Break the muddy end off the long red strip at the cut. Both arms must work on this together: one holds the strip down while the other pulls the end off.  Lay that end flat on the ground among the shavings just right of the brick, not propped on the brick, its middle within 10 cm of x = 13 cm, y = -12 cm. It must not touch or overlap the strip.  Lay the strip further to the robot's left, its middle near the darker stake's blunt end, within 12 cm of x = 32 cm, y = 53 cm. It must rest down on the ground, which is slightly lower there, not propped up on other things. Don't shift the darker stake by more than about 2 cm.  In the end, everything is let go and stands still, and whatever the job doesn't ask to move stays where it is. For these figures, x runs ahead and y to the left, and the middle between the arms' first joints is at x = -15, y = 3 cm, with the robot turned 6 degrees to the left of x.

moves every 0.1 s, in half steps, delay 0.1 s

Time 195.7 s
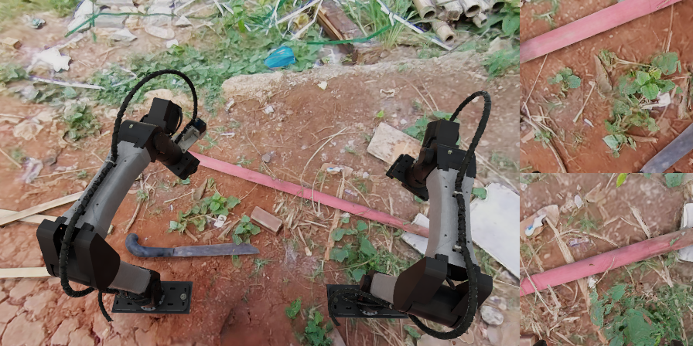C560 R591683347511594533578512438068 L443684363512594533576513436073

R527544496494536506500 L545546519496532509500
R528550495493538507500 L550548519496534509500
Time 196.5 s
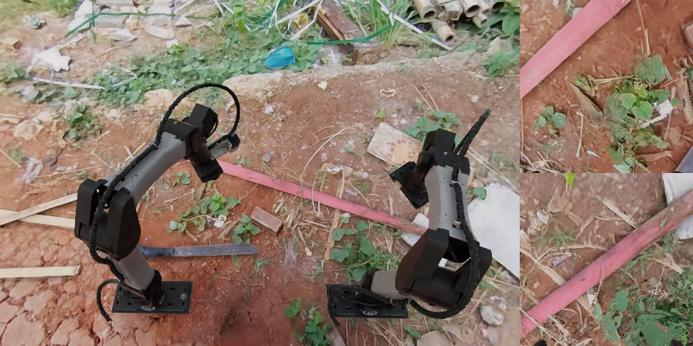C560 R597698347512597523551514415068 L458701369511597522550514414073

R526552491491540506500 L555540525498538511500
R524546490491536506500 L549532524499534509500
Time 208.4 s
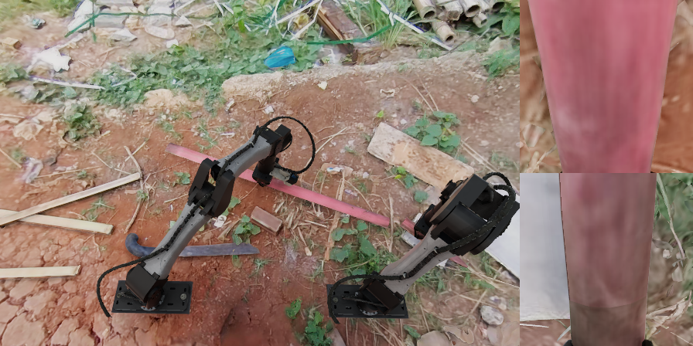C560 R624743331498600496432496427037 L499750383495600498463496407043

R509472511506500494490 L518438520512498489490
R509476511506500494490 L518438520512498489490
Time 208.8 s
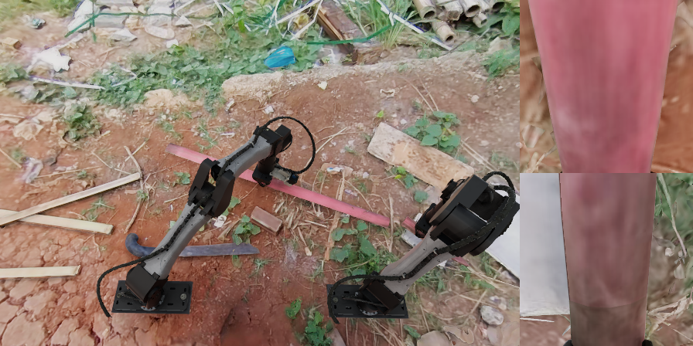C560 R624742332499600497432497427037 L499750383495600498463496407043

R507482507 L515438520512500489490
R507482507 L515438520512500489490
R507482507 L517438521512500489490
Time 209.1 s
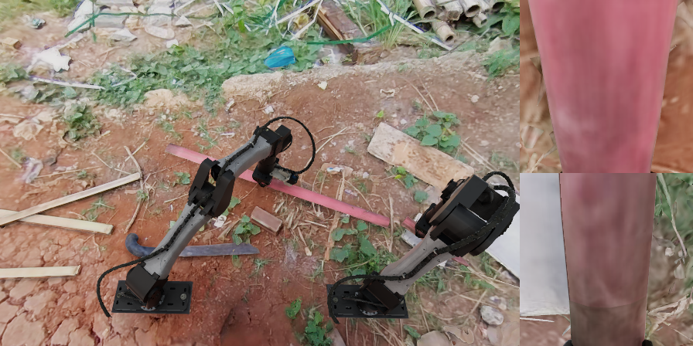C560 R624742332499600497432497427037 L499750383495600498463496407043

R507482507 L519434525513500487490
R507484507 L521432526513500487490
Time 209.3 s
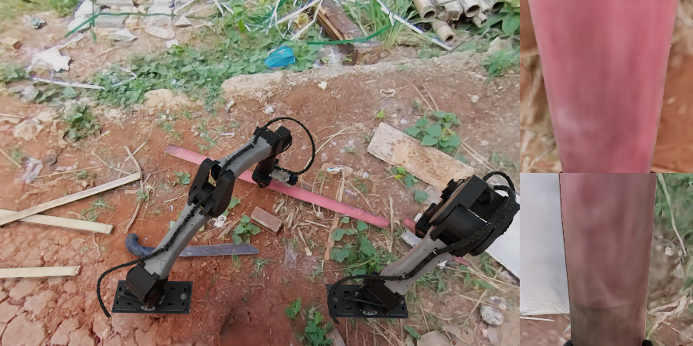C560 R625741332499600497432497427037 L498751382495600497463495407043

R506490506 L521432526513500487490
R501496503 L521432526513500487490
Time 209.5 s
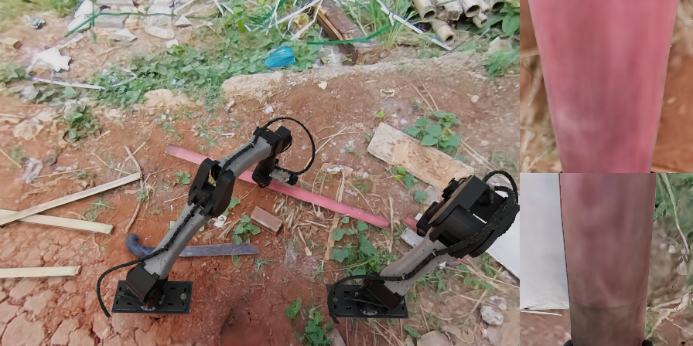C560 R625740333500600498432499427037 L498751382495600497463495407043

L519434525513500487490
L519434525513500487490
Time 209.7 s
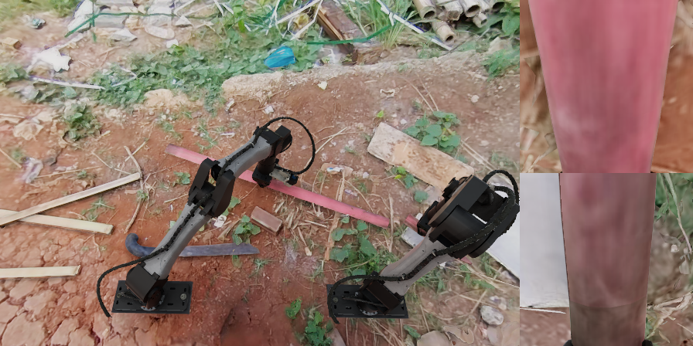C560 R625740333500600499432499427037 L498750383495600498463496407043

L519438522512500489490
L517444521511500491490
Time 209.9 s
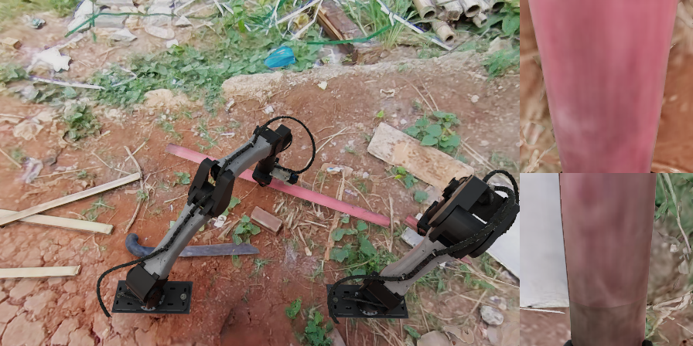C560 R625740333500600499432499427037 L499749383496600498463497407043

L515448520509500490490
L515450517509500490490
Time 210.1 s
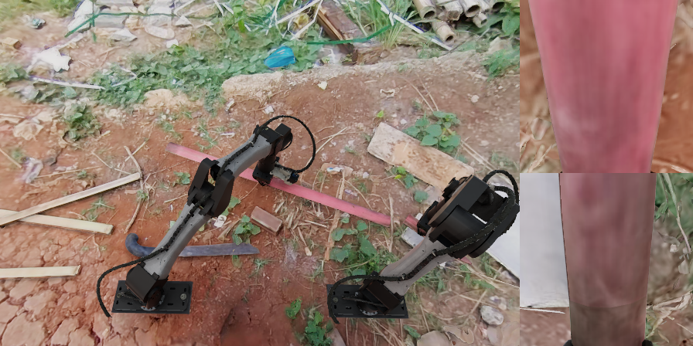C560 R625740333500600499432499427037 L499748384496600499463498407043

L512456515508500491490
L510456514508500491490
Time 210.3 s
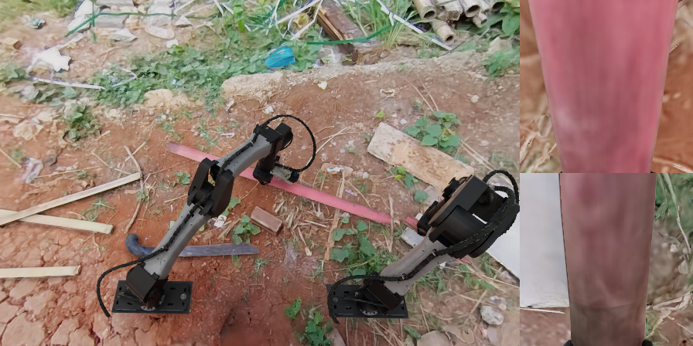C560 R625740333500600499432499427037 L499748384497600499463498407043

L510458514507500493490
L512456515508500491490
L512456515508500491490
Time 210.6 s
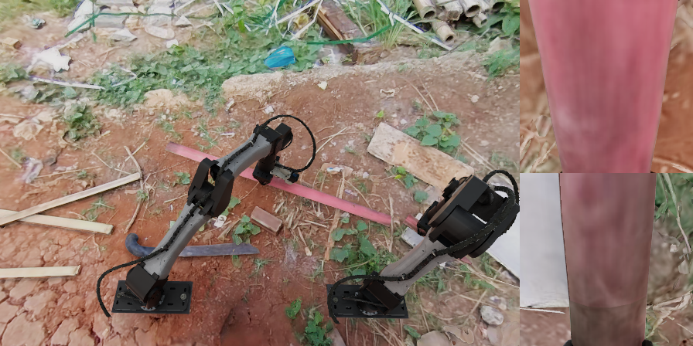C560 R625740333500600499432499427037 L499748384496600499463498407043

L512456515508500491490
L512456515508500491490
L512456515508500491490
L512456515508500491490
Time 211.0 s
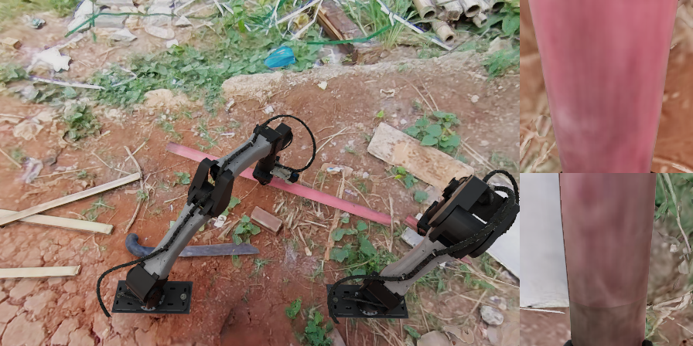C560 R625740333500600499432499427037 L499748384497600499463498407043

L512462515507500493490
L509474511504500493490
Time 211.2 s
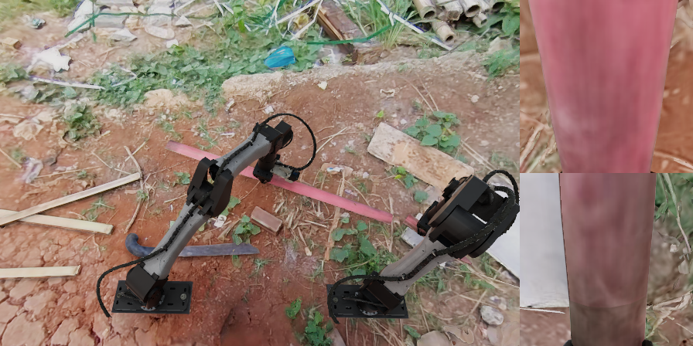C560 R625740333500600499432499427037 L500746384497600501463500407043

L506492506
hold
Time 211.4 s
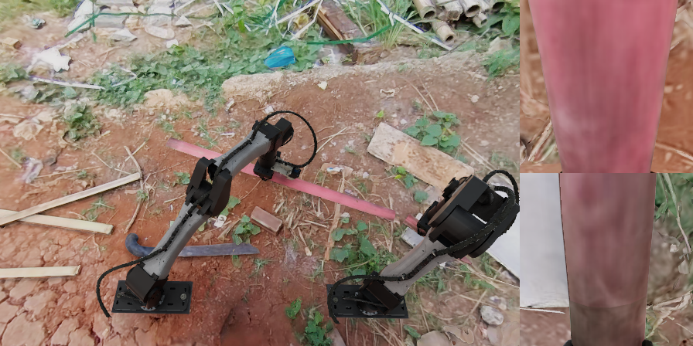C560 R625740333500600499432499427037 L501742385499600503463502407043

hold
R484500502500494500490 L483500508499498497490
R468500505499490502490 L463500511
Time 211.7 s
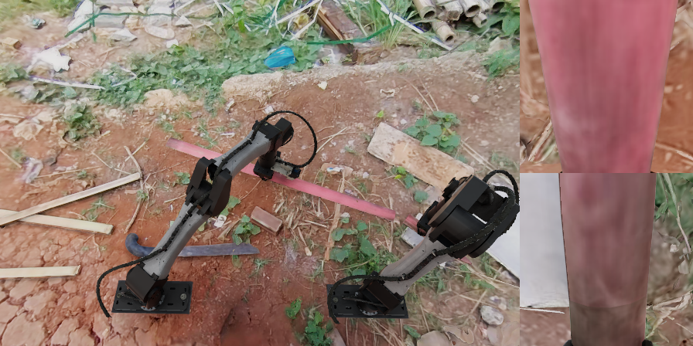C560 R625740333500600499432499427037 L501743385499600503463502407043

R447500507499486502490 L439502515501496496490
R431502513499480502490 L419498530503496495490
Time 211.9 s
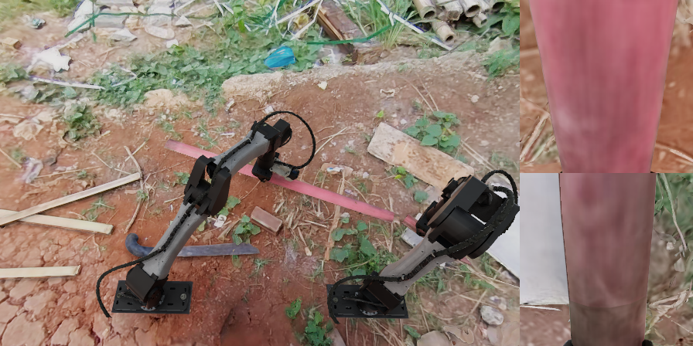C560 R623739333500600499433499426037 L498743384499600501463500407043

R433502513500482500490 L427498537506496494490
R435502514502484501490 L432500541507498493490
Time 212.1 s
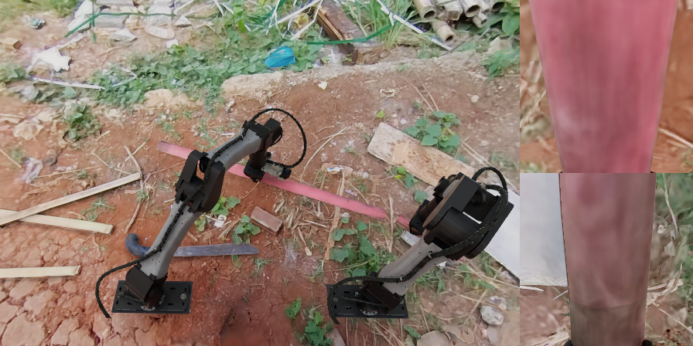C560 R617739334500600498438498422037 L490743385499600500466499406043

R437502515503486499490 L433504535507500493490
R431504516503486499490 L426508527503500495490
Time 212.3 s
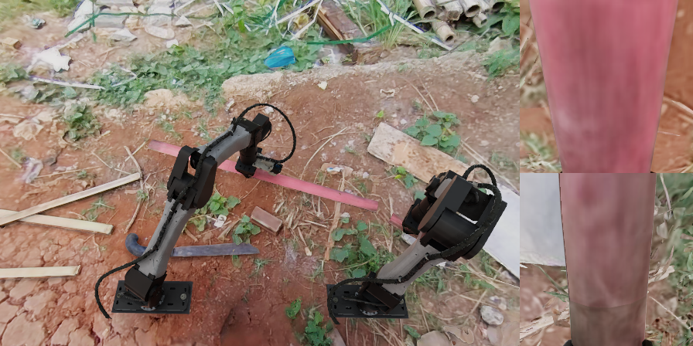C560 R614739334500600498441498419037 L485742388500600501468501405043

R428504517500484500490 L424506526503502495490
R428504517500484500490 L418504532504500493490
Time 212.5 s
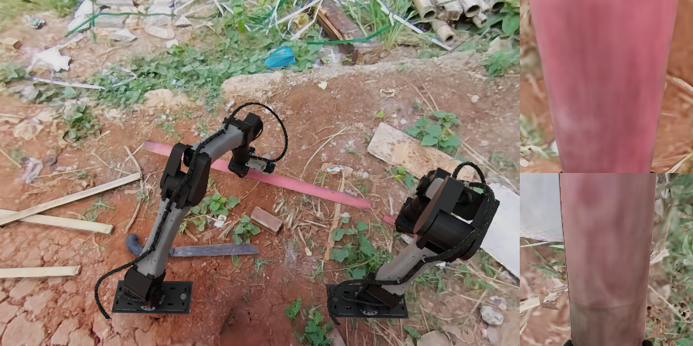C560 R606739336500600499446499416037 L478743389500600501468501405043

R429502515500484500490 L415506529503500495490
R427502511500484500490 L416506528503500495490
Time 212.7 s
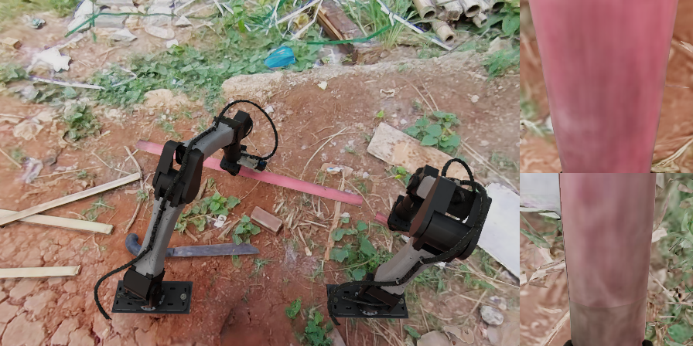C560 R601739337500600499451499413037 L471743391501600502470502405043

R427502511500484500490 L419506527
R427504511500484500490 L419508523503502495490
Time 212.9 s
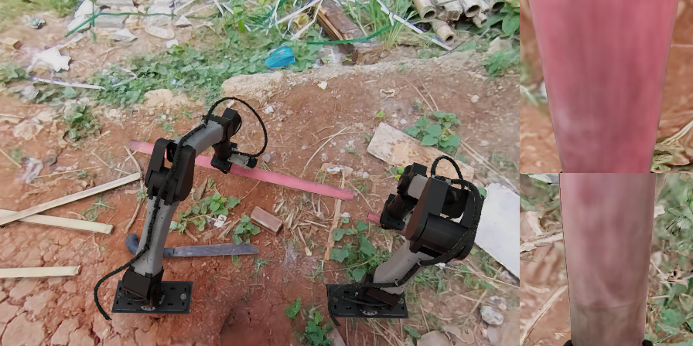C560 R595738338500600499457499410037 L463743394502600503471503404043

R427506511500484500490 L419508523501500496490
R427504511500484500490 L418506522
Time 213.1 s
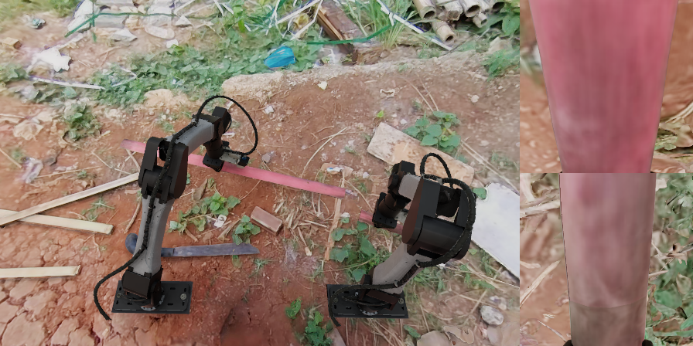C560 R589738340500600499462499407037 L457743395502600503472504404043

R429504512500484500490 L418506522501500496490
R429504512499484502490 L416508521
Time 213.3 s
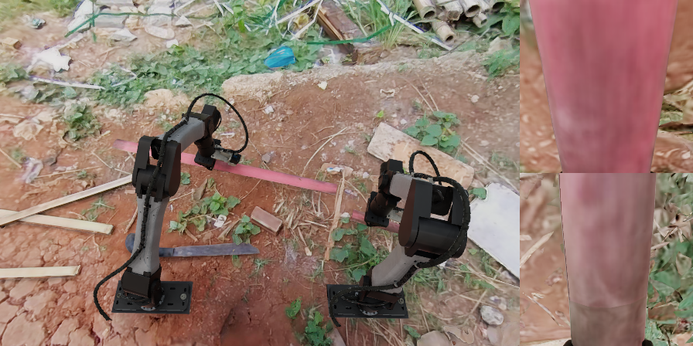C560 R583738341500600499468499405037 L449743397503600503474504404043

R428504510499484502490 L417508519501500496490
R428504510499484502490 L417510519
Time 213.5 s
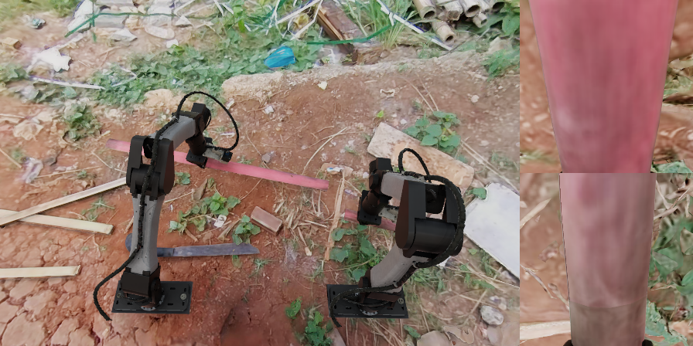C560 R577738342500600499474499404037 L442743399503600504475505403043

R427504511499484502490 L417510519499500494490
R428504514499486502490 L419510520499502494490
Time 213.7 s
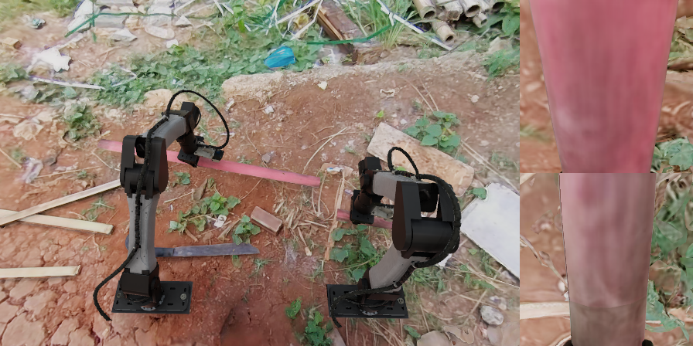C560 R571738343500600499480499402037 L435743401504600504477505403043

R428504517500486500490 L418514522499502494490
R428508517498486499490 L418524517496502495490
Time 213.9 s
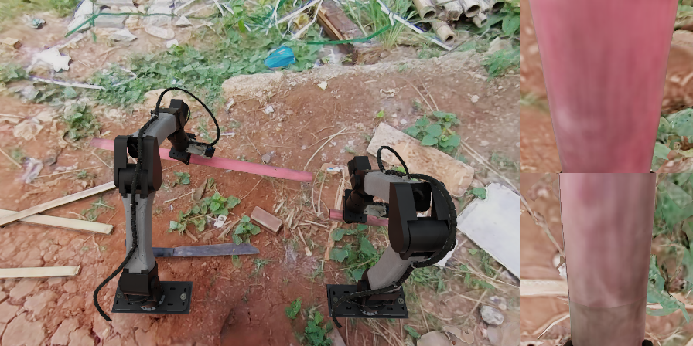C560 R565737344499600500485500401037 L428741404505600507478508403043

R429516512496488499490 L420538508492502494490
R430520511494488498490 L418552503489502495490
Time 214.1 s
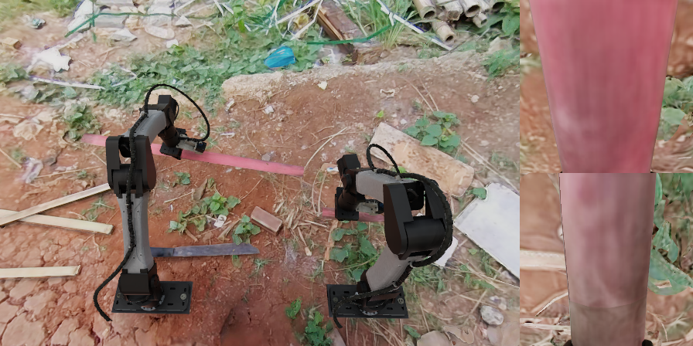C560 R560737345499600502489501401037 L422739406505599510479511403043

R432526512496490499490 L419564498486502495490
R432530512496492499490 L420568497485502494490
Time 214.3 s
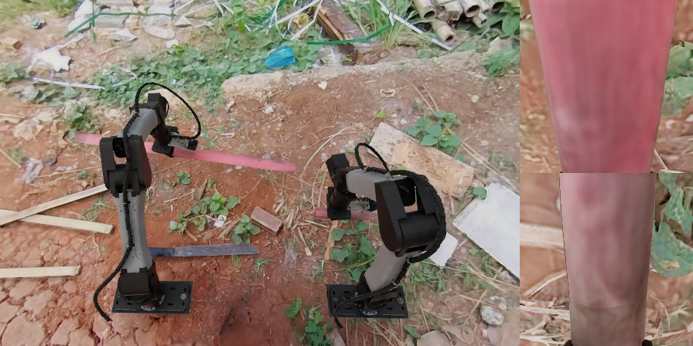C560 R554738346499600501494501400037 L415739409505599511480512403043

R432536512496492499490 L423568499487502494490
R439550512496494499490 L432580497487504494490
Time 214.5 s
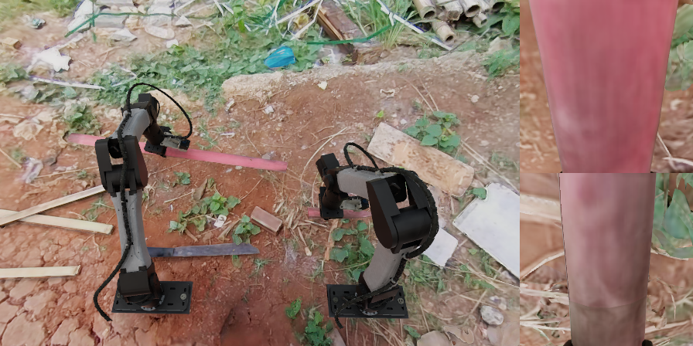C560 R547739347499600500499500400037 L406741411505599511481511403043

R449556511 L442590492487504494490
R462558510 L453594490486504493490
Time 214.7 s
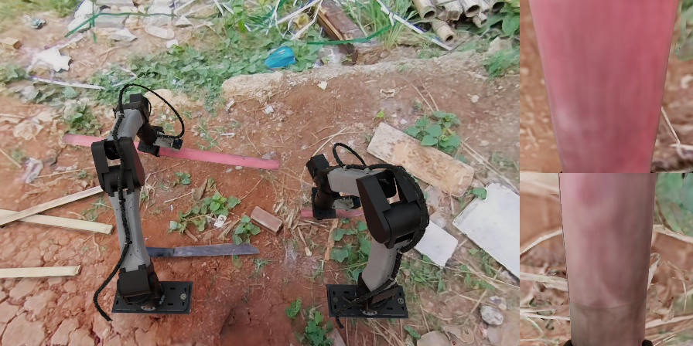C560 R542742348499600499502499400037 L400743412505599511481512403043

R473546508 L475582483486504493490
R482542509 L492580480486504493490
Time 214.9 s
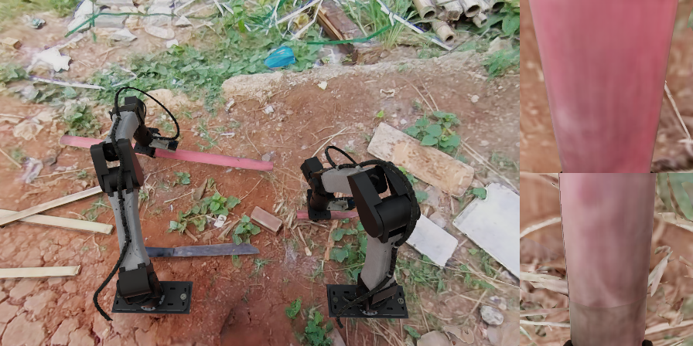C560 R540746348500600498502498400037 L395748413506599510481511402043

R488540507 L503576478487504494490
R492542504 L504576483489502495490
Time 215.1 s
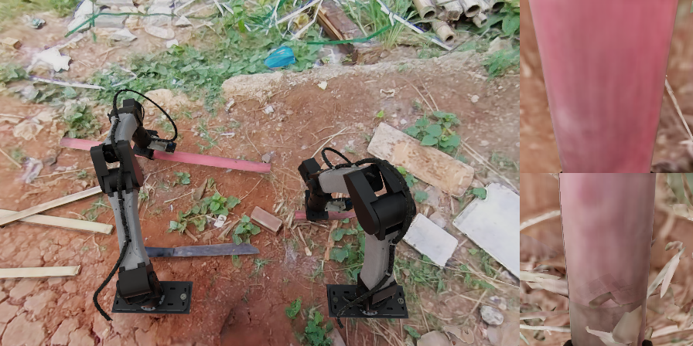C560 R539747349499600499501499400037 L394750413506599509481510402043

R494542501 L504578483490502493490
R496538499 L505574486492502494490
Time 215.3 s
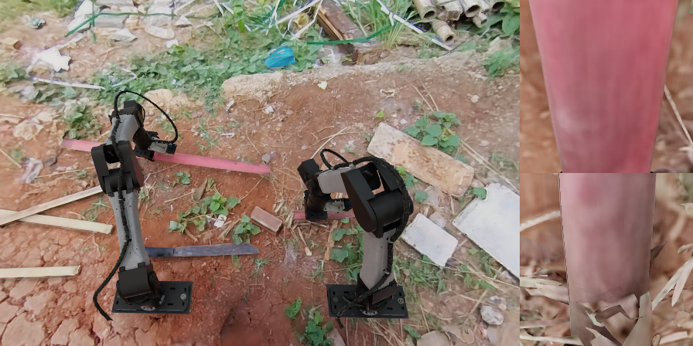C560 R539750349499600500501500400037 L394752412506599508480509402043

R496532495 L505566489493502496490
R497532493 L505562489493502496490
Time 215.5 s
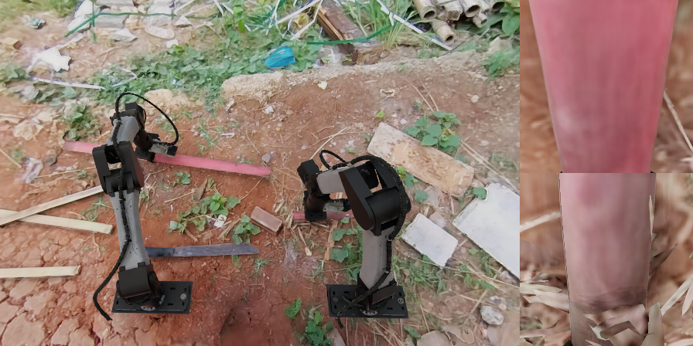C560 R538751350499600500501500400037 L394754412506600508480509402043

R498532492 L505564486493502496490
R500536490 L506570485492502494490
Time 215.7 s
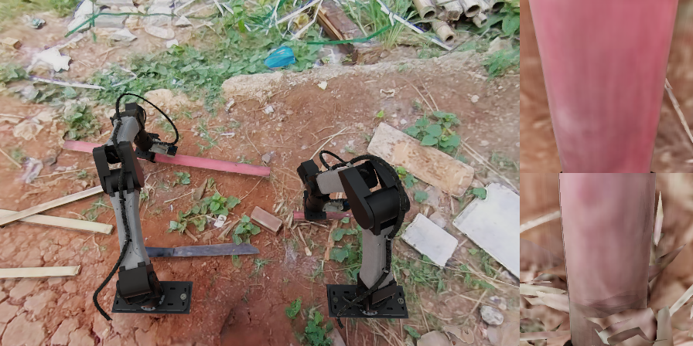C560 R538752351498600501500501400037 L394755413506599509480510403043

R499536487 L507572483491500496490
R500532486 L507570478489500495490
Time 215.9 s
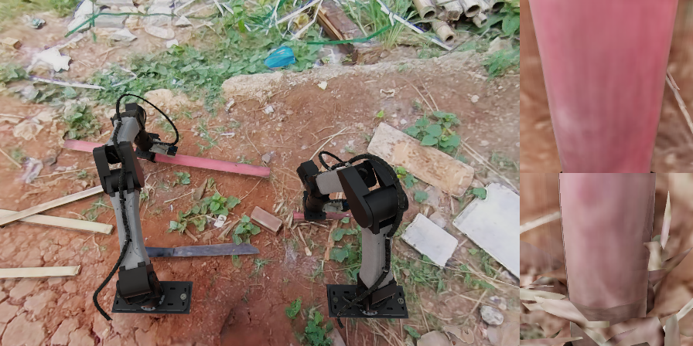C560 R538753351498600501500501400037 L394756413506599509480510403043

R500526486 L506562480489500495490
R500522486 L505556482491500496490
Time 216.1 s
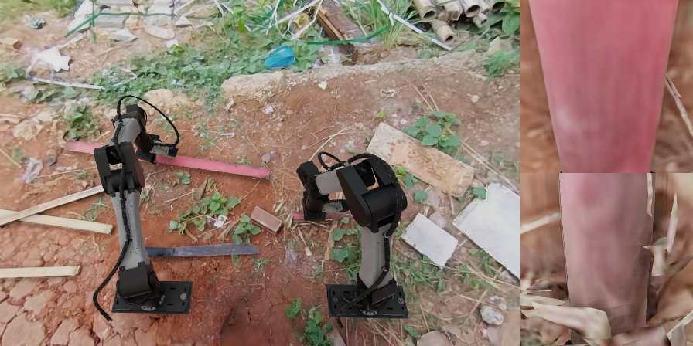C560 R538754351498600501500501400037 L394757413506599509480510403043

R501522484495498497490 L505552482492500494490
R501522484495498497490 L505552482492500494490
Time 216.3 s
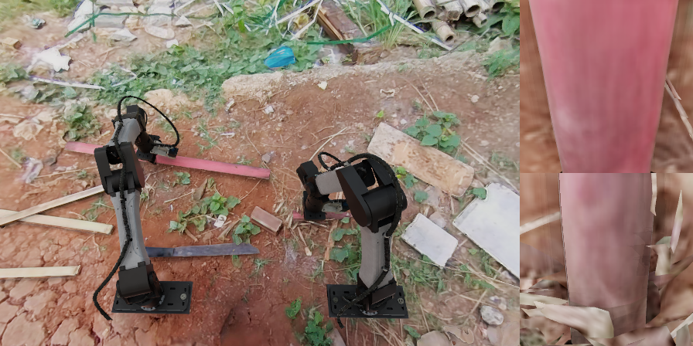C560 R538754351498600502500502400037 L394758413506599509480510403043

R502522482495498497490 L505552482491500496490
R503522481492500497490 L506552480489500495490
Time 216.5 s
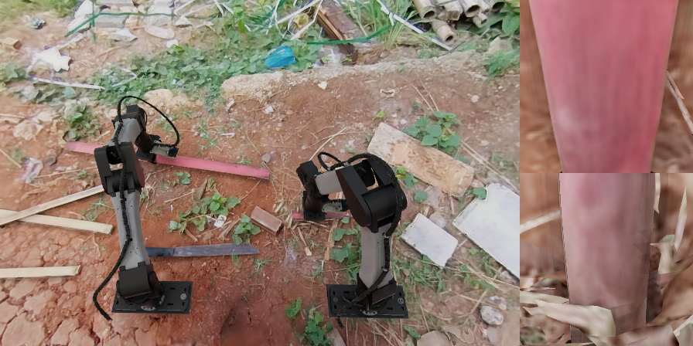C560 R538754351498600502501502400037 L394758413506599509480510403043

R503522481492500497490 L506552480489500495490
R502522482492500497490 L506550480489500495490
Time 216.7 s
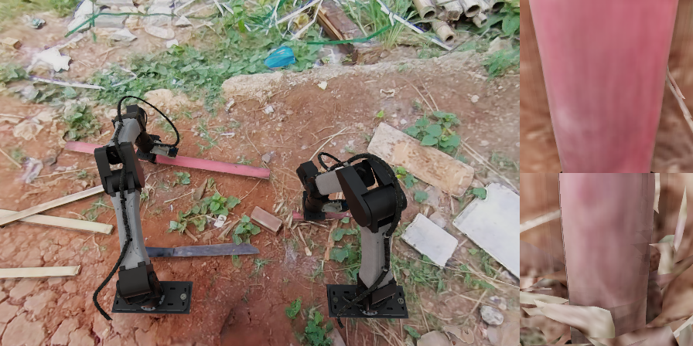C560 R538754351498600502501502400037 L394758413506599509480510403043

R502522482492500497490 L507550476489500495490
R502522482492498497490 L507550476489500495490
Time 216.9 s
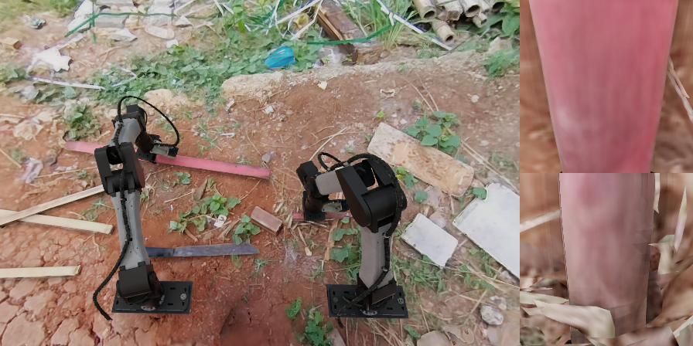C560 R538754351498600502501502400037 L393758414506599509480510403043

R502522482493500496490 L507550476489500495490
R502522482493500496490 L507550476489500495490
R500500500500500500490 L500500500500500500490
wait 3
L501516491497500498490
L505530486493500496490
L505538482491500496490
L507546478489500495490
L507552476489500495490
L508554474487500494490
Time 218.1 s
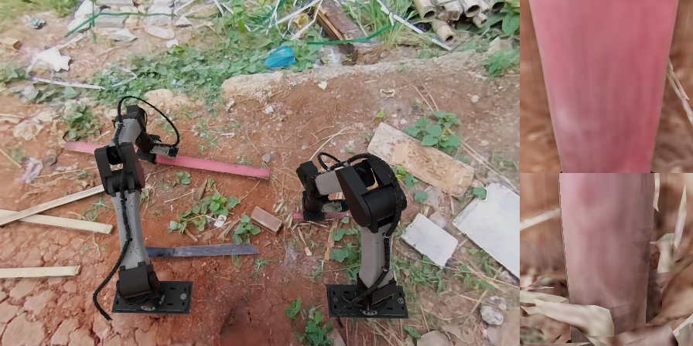C560 R538754351498600502501502400037 L394758414506599509480510403043

L508552474487500494490
L508552474487500494490
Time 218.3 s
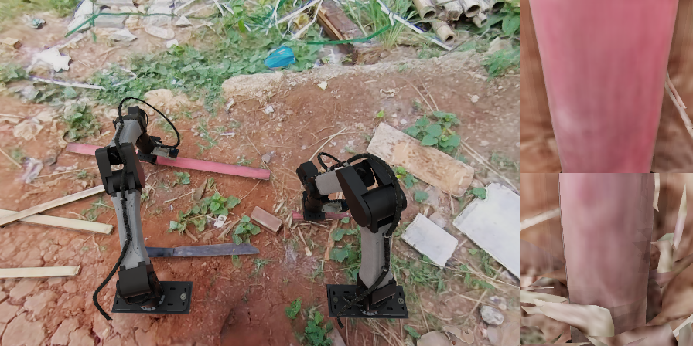C560 R538754351498600502501502400037 L394760413507599508480509402043

L508550474490500493490
L507546476490500493490
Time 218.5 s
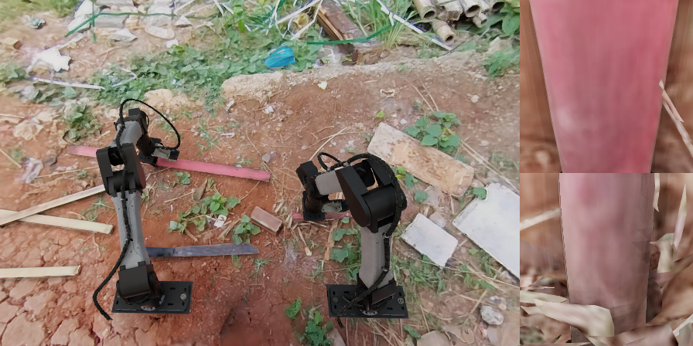C560 R538754351498600502501502400037 L394762412507600507480508402043

L507546476490500493490
L507544476490500493490
L508544477490500493490
L508544477490500493490
L507544476490500493490
L508544477490500493490
L508544477490500493490
L507544476490500493490
L508544477490500493490
L507544476490500493490
L507544476490500493490
L508544477490500493490
L508544477490500493490
L500500500500500500490
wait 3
R500500500500500500523 L500502500500500500530
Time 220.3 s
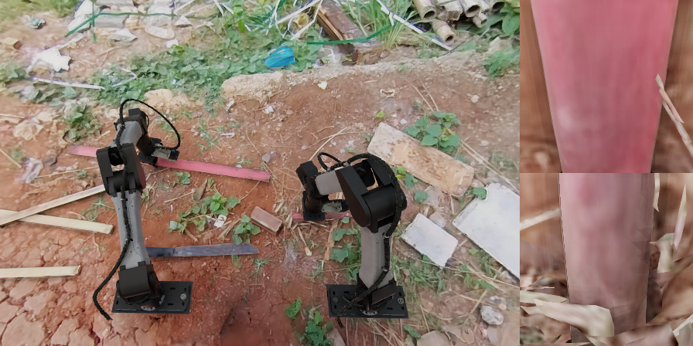C560 R538754351498600502501502400037 L394762412507600507480508402043

R500500500500500500523 L500502500500500500530
R500500500500500500521 L500502500500500500527
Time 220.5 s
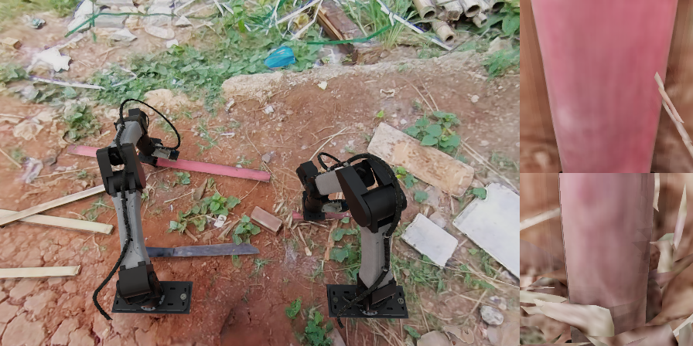C560 R538754351498600502501502400038 L394762412507600507480508402045

hold
hold
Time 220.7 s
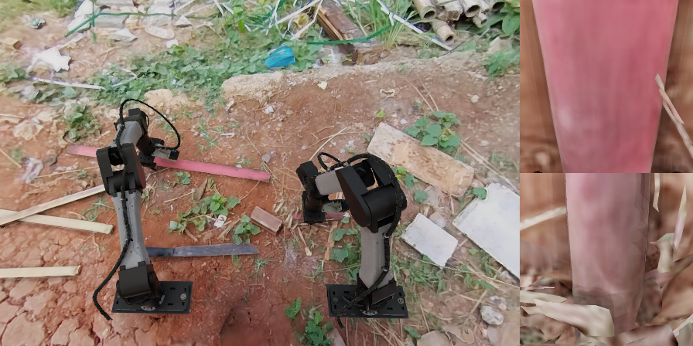C560 R538754351498600502501502400058 L394762412507600507480508402071

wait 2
R500476500 L499476497
R500452500 L499450497
R500408500 L499404494
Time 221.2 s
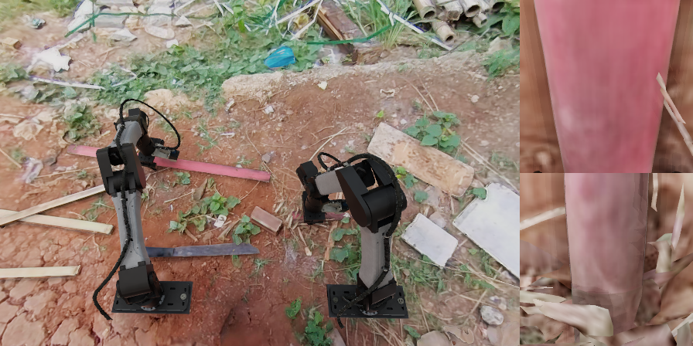C560 R538753351498600502501502400059 L394761412507600507480508402072

R499372502 L498366489
R498354496 L495344475
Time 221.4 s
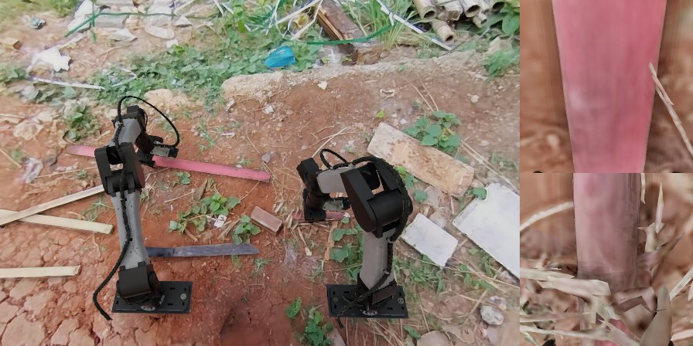C560 R537746352498600503501503400059 L394756412507600507480508402072

R502354482 L494338459
R506362466491500496500 L492350437
